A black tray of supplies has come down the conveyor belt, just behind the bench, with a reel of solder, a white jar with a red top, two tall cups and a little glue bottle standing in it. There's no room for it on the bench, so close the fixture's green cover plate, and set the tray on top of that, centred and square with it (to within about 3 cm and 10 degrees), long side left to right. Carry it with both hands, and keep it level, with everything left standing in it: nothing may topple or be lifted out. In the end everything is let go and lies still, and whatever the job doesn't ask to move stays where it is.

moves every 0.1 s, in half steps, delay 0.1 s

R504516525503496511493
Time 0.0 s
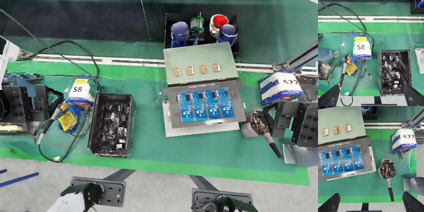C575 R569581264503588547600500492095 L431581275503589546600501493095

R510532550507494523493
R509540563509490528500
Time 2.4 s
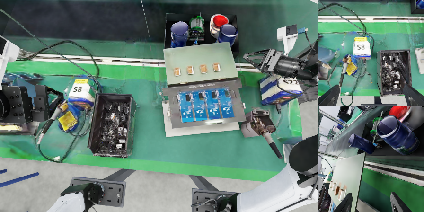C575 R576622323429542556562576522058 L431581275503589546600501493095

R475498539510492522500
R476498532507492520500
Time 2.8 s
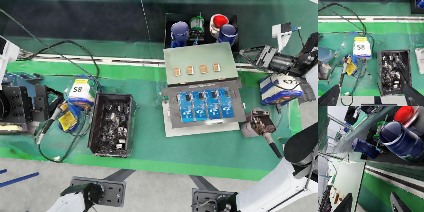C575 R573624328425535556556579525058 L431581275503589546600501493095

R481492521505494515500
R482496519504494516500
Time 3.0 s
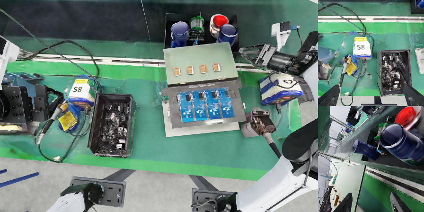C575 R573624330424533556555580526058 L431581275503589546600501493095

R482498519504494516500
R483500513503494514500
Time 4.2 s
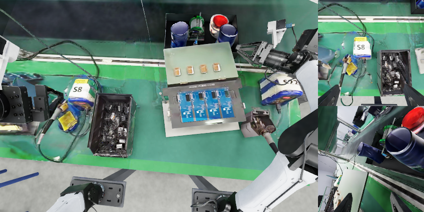C575 R570624333421526555548583530058 L431581275503589546600501493095

hold
hold
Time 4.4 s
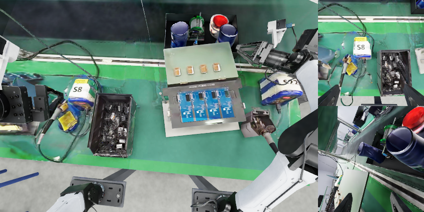C575 R570624333420526555548583529058 L431581275503589546600501493095

hold
hold
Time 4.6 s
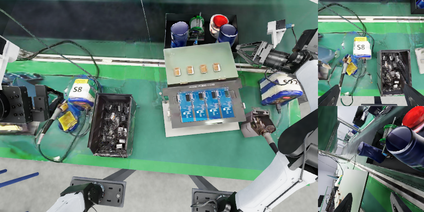C575 R570624333420526554547583529058 L431581275503589546600501493095

hold
hold
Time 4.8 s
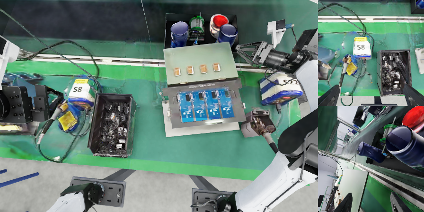C575 R570624333420526554548583529058 L431581275503589546600501493095

R472500497
R442500496
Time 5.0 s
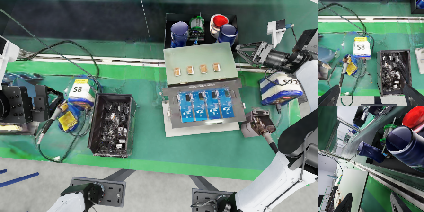C575 R570624333420526554548583530058 L431581275503589546600501493095

R432498492
R428458492511498493500
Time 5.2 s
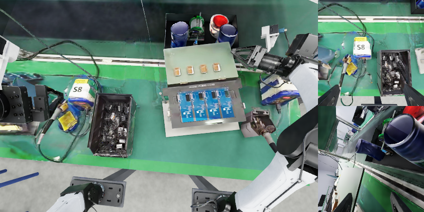C575 R566628331419526553546585528058 L431581275503589546600501493095

R424438490520496486500
R449438493520500486500
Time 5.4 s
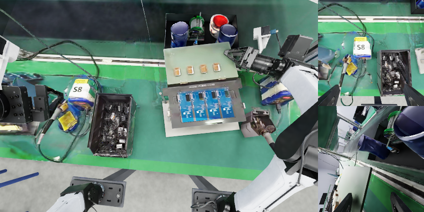C575 R559628330418526551545584529058 L431581275503589546600501493095

R478416487530498481500
R492402479538492476500
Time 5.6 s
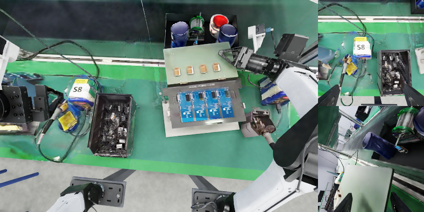C575 R555624329418526551547582533058 L431581275503589546600501493095

R499402462545488471500
R497400450549486469500
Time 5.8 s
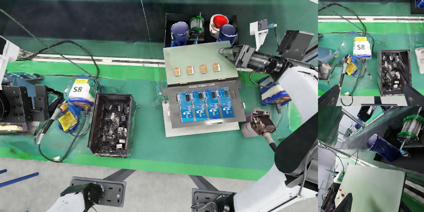C575 R554620328419527551550577540058 L431581275503589546600501493095

R497398438554484467500
R496402428556482468500
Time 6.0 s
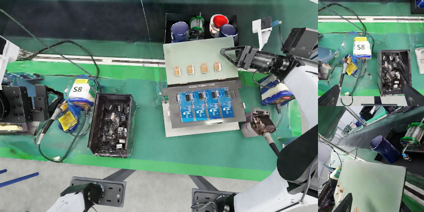C575 R555615326419528552555568549058 L431581275503589546600501493095

R496420421553482469500
R493434417551482470500
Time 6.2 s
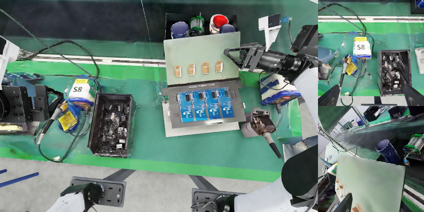C575 R555608321420528553559553562058 L431581275503589546600501493095

R493448417549482469500
R493454414547482468500
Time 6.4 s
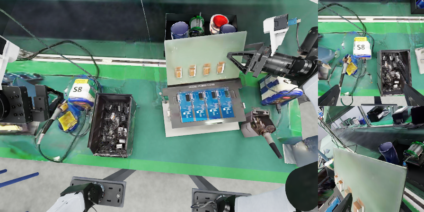C575 R556605317420529553560543567058 L431581275503589546600501493095

R494462413546484465500
R494466413545486464500
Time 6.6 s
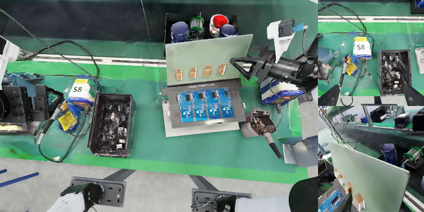C575 R557603312421529554561530573058 L431581275503589546600501493095

R494474415544488461500
R497478419542490457500
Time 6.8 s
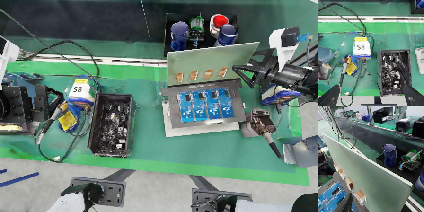C575 R557601306422531554561517578058 L431581275503589546600501493095

R501490424540492456500
R504500426538496453500
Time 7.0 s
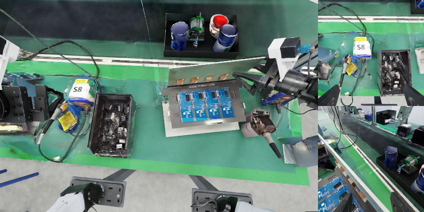C575 R556599300423532555559502581058 L431581275503589546600501493095

R510510429534500450500
R510514432532502449500
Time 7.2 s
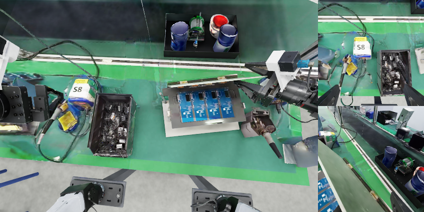C575 R557600294427536558557486581058 L431581275503589546600501493095

R512516440533504448493
R513520447533506448493
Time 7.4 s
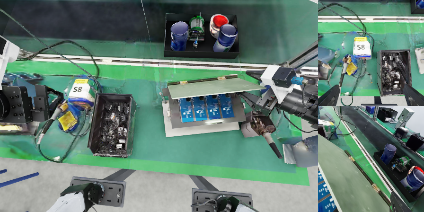C575 R557601290430539560555477580057 L431581275503589546600501493095

R514524453534508446492
R517526456534508446495
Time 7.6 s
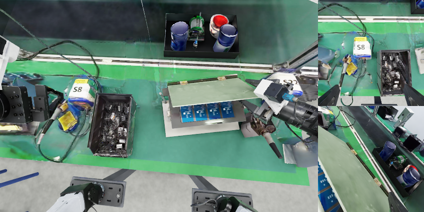C575 R557603285435542563552465578051 L431581275503589546600501493095

R518528462534510446493
R519530467533510445495
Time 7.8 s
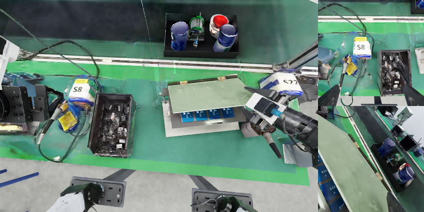C575 R558607280442545568547450573046 L431581275503589546600501493095

R519534472531512444494
R520534477530514441500
